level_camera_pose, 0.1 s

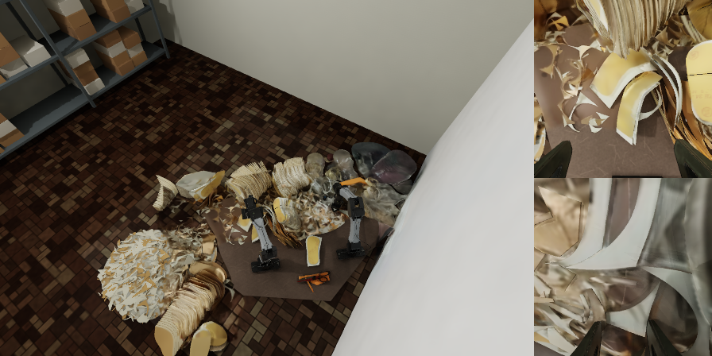R 537 1952 999, -6 99 -16, 45 17 88, 41. L -99 1652 821, -8 88 47, 99 1 16, 92. Camera 1973, 0 83 55, 100 0 0
R634988500494599484545517588041 L475913455492588547599501516092

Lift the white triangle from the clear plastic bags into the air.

R634980504494600492545510589037
